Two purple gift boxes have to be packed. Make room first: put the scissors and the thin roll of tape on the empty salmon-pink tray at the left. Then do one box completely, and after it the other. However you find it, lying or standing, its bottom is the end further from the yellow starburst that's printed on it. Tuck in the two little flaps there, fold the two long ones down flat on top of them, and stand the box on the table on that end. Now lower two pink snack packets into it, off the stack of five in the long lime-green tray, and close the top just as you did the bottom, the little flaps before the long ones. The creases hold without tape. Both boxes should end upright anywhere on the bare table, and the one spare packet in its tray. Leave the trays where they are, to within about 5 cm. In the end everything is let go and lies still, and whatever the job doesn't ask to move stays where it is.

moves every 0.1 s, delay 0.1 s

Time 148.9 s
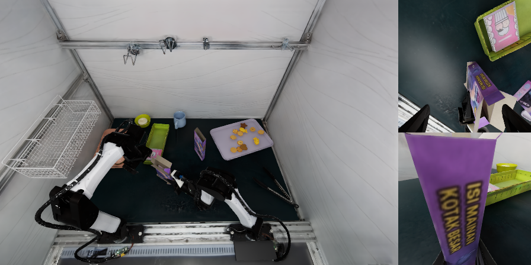C551 R463721349416514552553500585027 L435689351506599516552484584088

L508526496498504499500
L518514495499502499500
L524504497
L526503495
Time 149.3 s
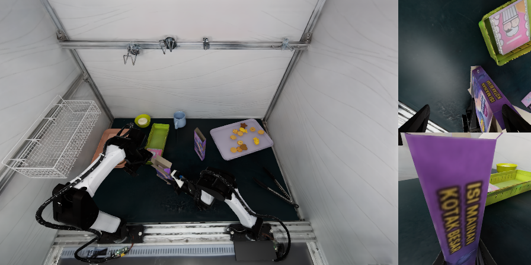C551 R463721349416514552553500585027 L436696350505599514555485582088

L522505496
L518505497500497499500
L513508499
L509512500501498499500
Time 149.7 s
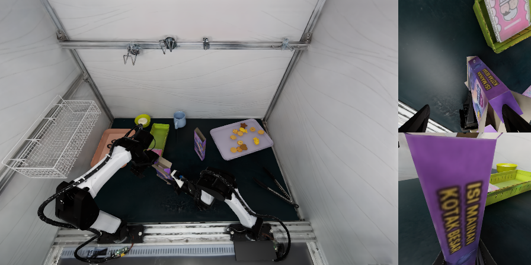C551 R463721349416514552553500585027 L443697349507599514556485582088

L503518497499498500500
L499521495
L499515496
L500510496
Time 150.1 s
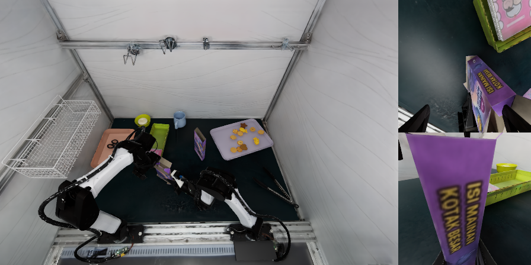C551 R463721349416514552553500585027 L445700349507599515555484582088

L498495486495499502500
L497480477492499504500
L511467480494499503500
L525459487498499502500
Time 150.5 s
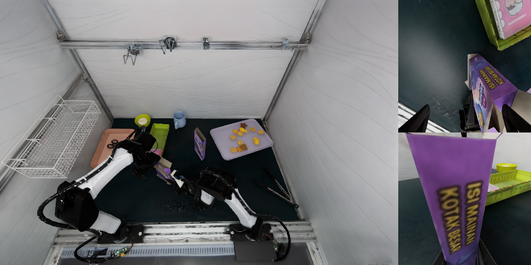C551 R463721349416514552553500585026 L445697347507599513555485582088

L526473494
L518490497497497502500
L508502498496495503500
L505503499497496502500
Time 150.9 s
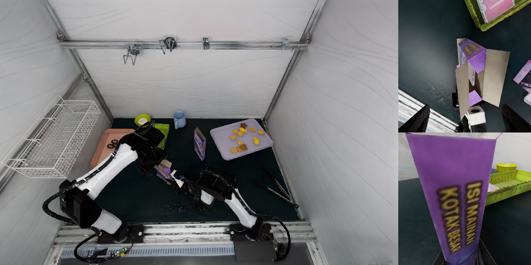C551 R463721349416514552553500585026 L455688347508599514557484581088

L505500501499497501500
L507498501
L507499502
L508499502
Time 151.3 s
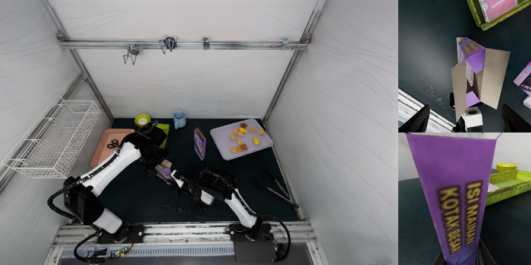C551 R463721349416514552553500585026 L456689348507599513555485582088

L506500501
L503499500
hold
L499499498
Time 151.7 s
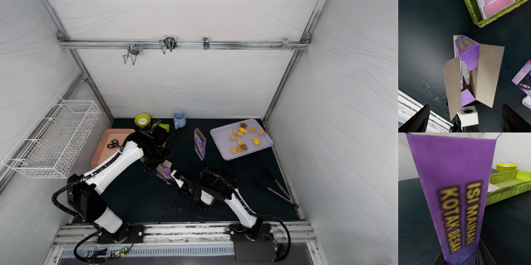C551 R463721349416514552553500585026 L458689349507599513555485582088

L499499498
L499500498
L499500498
hold
